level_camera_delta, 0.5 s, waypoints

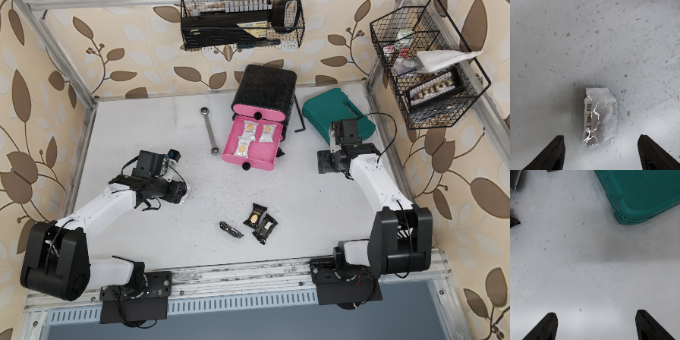R 234 844 512, 0 89 46, 100 -3 5, 64. L -270 890 453, 19 88 44, 92 0 -39, 63. Camera 969, -1 87 50, 100 1 0

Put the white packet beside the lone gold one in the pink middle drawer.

R496495505504497503501 L500500500500500500501
